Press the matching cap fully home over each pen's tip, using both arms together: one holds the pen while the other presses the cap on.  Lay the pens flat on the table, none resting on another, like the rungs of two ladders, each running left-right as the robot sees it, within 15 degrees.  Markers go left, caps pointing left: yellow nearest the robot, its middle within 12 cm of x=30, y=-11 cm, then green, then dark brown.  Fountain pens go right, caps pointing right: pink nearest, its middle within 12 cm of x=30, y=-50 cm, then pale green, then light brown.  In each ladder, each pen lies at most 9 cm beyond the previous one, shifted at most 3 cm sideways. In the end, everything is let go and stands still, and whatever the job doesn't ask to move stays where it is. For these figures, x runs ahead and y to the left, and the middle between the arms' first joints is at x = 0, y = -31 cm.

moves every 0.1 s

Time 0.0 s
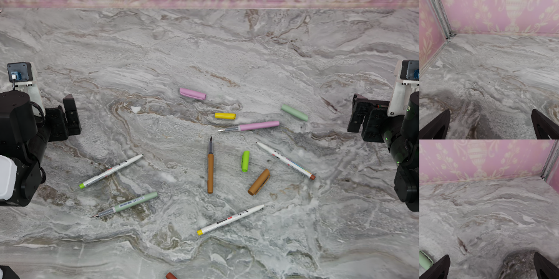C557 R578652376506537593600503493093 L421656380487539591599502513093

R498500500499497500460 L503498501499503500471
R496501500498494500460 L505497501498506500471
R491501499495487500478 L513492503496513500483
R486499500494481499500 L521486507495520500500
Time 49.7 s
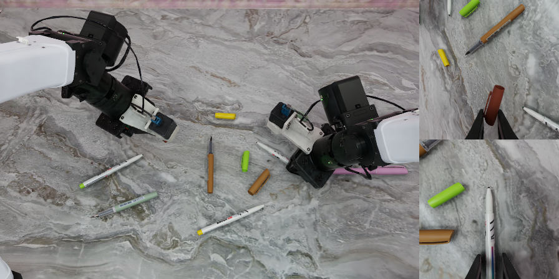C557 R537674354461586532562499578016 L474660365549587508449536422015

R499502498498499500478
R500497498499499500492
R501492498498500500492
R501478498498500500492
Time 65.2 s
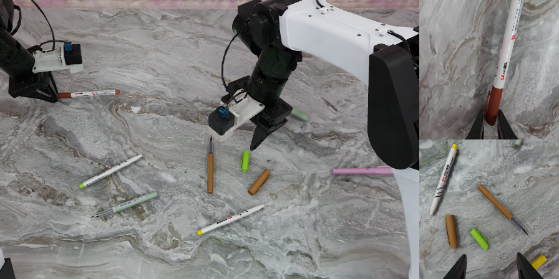C557 R513659358469592474428495569055 L419672393531595505521498402014

R518520495501481494500 L505506491496498497490
R518519493498488492500 L505505492496498497490
R518519491497492491500 L503503495498499498490
R518519491495496490500 L502500497499499499515
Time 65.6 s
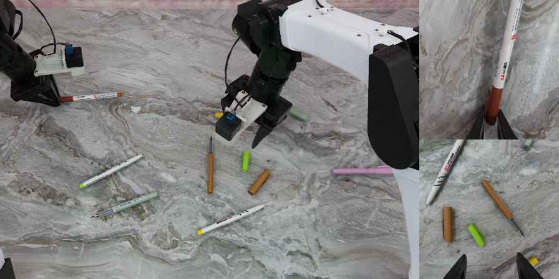C557 R513660359470592476421490560055 L420673391533594503522495403015

R518518490495497490500 L501500498499500499516
R517516491495498490500 L500494500500500500514
R517516491494498490500 L500490500
R516514491494499491500 L499478501
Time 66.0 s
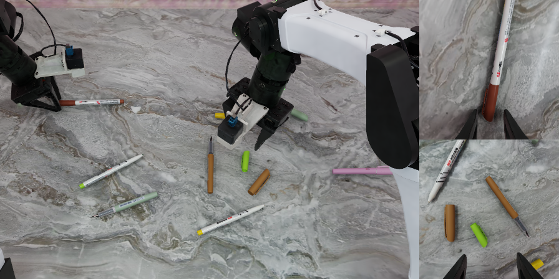C557 R514662359473593474419493559055 L420673390534594501523493403029

R513511491495499492500 L499465503
R509504494497500495500 L501452501
R505500496 L503444497503499500500
R502499498 L505446493503499500500
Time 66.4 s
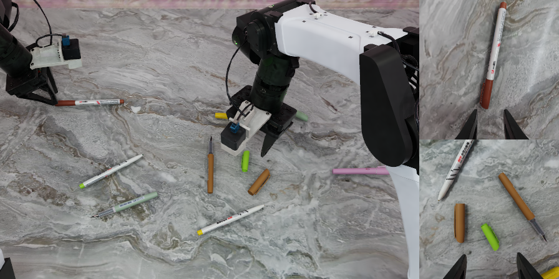C557 R517664357479593471419500558055 L420666389534594499523491403029

L512452484504497500500
L518462476506496499500
L519473475505496499500
L521481477506496499500
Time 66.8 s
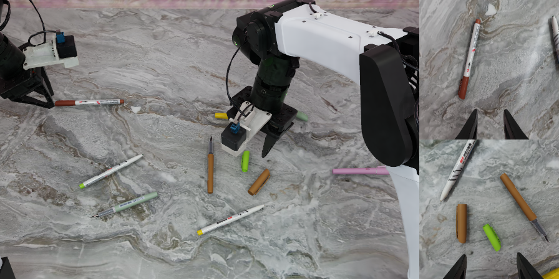C557 R517664356479593471419500558055 L424657379536593501528490405029

L523486480507496499500
L522489479507496499500
L523487479508496499500
L523486480510495499500
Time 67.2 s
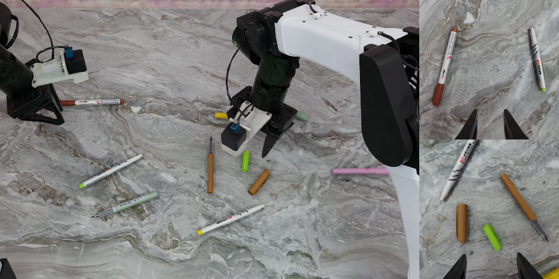C557 R517664356479593471419500558055 L430657369538593502532489406029

L518487487509496499500
L517489489509495499500
L517492490509494499500
L518500483508493498500
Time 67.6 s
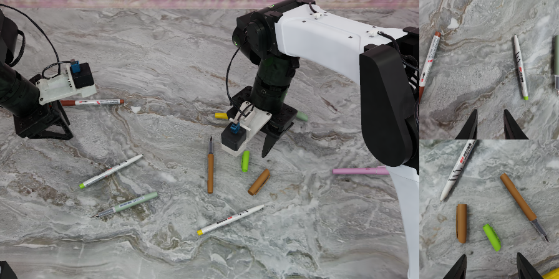C557 R517664356479593471419500558055 L436657360539592506537490408029

L520502483509494498500
L517504490510493498500
L515505494511493498500
L514504497511493498500
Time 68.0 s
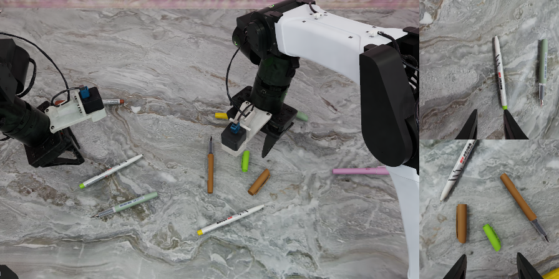C557 R517664356479593471419500558055 L441662350540591510543491410029

L513502499511493498500
L510498504511495498500
L509497506510495498500
L508496507510496499500
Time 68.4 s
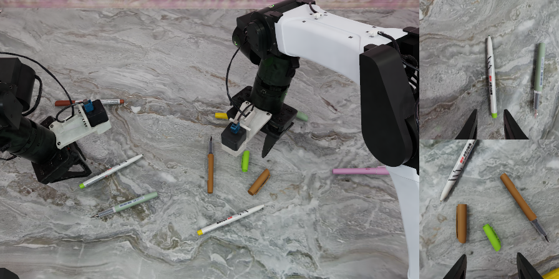C557 R517664356479593471419500558055 L444664347542590515549492413029

L508495505509497499500
L507494505509497499500
L505494507508498499500
L506494506508498500500
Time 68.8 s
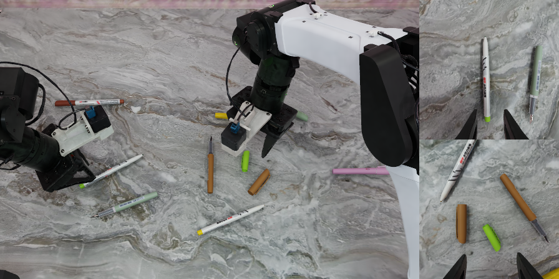C557 R517664356479593470419500558055 L445665345542589518552493415029

L506493505508499500500
L506493504508499500500
L504492507508499500500
L502493509507500501500
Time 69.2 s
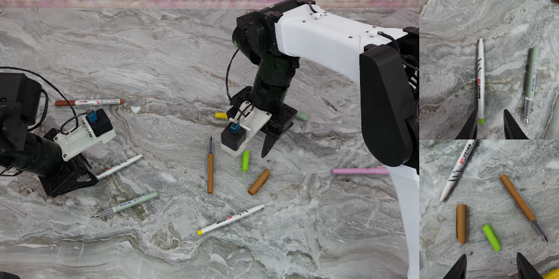C557 R517664356479593470419500558055 L446665343543588520553493415029

L502493510507500501500
L501493509507501501500
L501493509507501501500
L501493509507501501500
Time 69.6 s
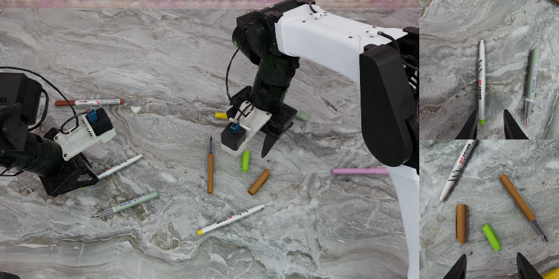C557 R517664356479593471419500558055 L447665344543588521553495415029

L501494508506501501500
L500496506504501501500
L499499503
L499500502
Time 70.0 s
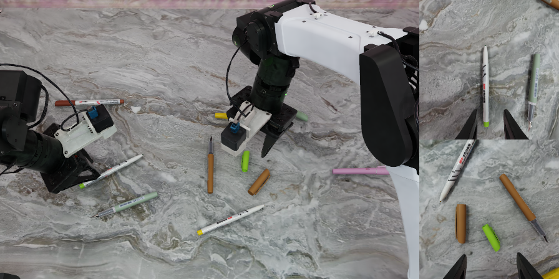C557 R517664356479593471419500558055 L447663346543587524553498415029

hold
hold
hold
R499507499500500500494 L500507503500500501494
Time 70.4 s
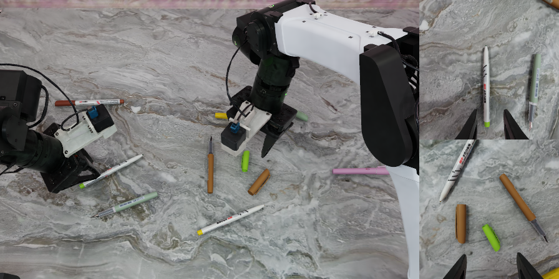C557 R517664357479593471419500558054 L447663346543587525553498415028

R498514498500501500494 L502514505500500501494
R497522496 L504522508
R498529493498502500500 L504528508
R498530493 L503526507
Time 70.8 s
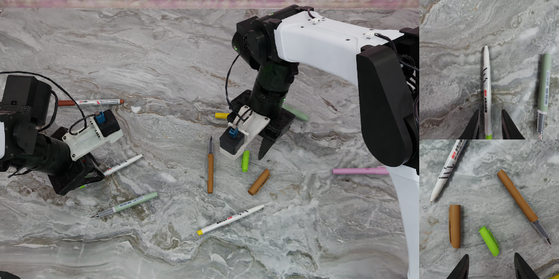C557 R516668357478593472420498560049 L448670347542587524551498414024

R498530494 L502522507
R498523495 L501514506
R499517494 L500508505
R499511494 L500504503
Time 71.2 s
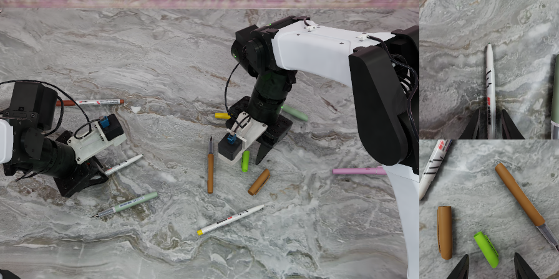C557 R516672357476593473420497560049 L449673349542587525551500414024

R501510493 L500504500
R502510492497499498500 L500504499
R502510491497499498500 L499505498
R502509492497500498460 L499504498
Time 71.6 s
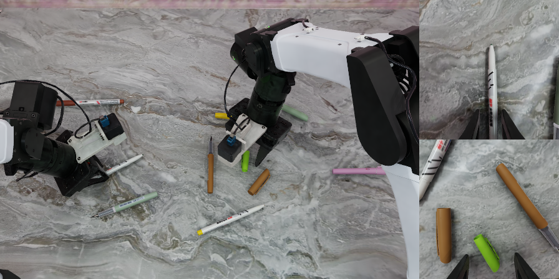C557 R516674356477593472420498560040 L449674349542587525552500415024

R501506494498500499460 L500503498
R501502498499500499470 L500501499499500500477
R500502500500500500487 L500500499500500500477
R500497500500500500487 L500496499500501500492
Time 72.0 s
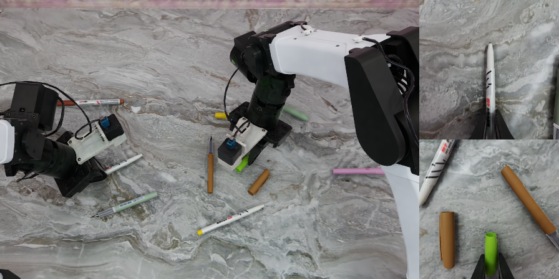C557 R516674355478593471420500560014 L449674349542587525552499415009

R500492500500500500487 L500490499500501500492
R500477500 L500476499500500500492
R500462500 L500461500
R495448502502500502490 L502453502499499499492
R492438503503500503490 L504454500497498497492
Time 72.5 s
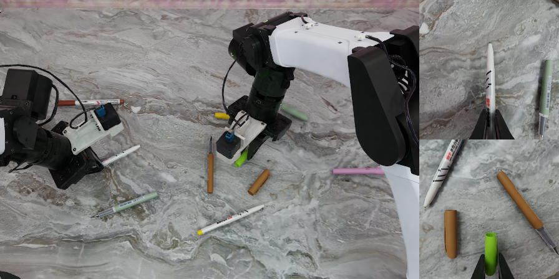C557 R515669356478593471420500560014 L449665350542587526553500415009

R481443503505501507490 L509463488489494493492
R472451504507502510490 L514468479482491489492
R467471505508502512490 L521475473480489485492
R465485508510503513490 L526481471480488482492
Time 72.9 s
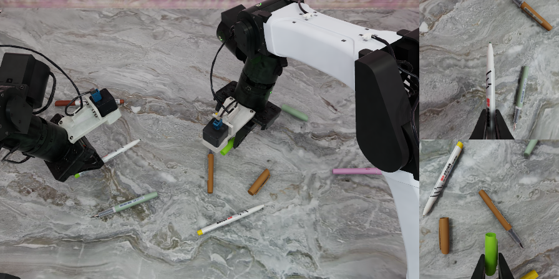C557 R507661357472592475421492560013 L451658345546587517560484421009

R463492512512504515490 L529491468480488481492
R464494512513504516490 L530499467480487480492
R472487512512503513490 L522500474485490484492
R470480513513503514490 L522498482487490483492
